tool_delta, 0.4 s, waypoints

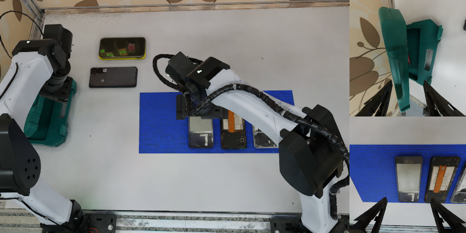R 29 763 307, 0 100 9, 100 0 -1, 88. L -409 710 356, -57 82 4, 82 57 -9, 64. Camera 847, -6 93 37, 100 6 0

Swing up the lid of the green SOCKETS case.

R499500500500500500501 L500487523507499497499
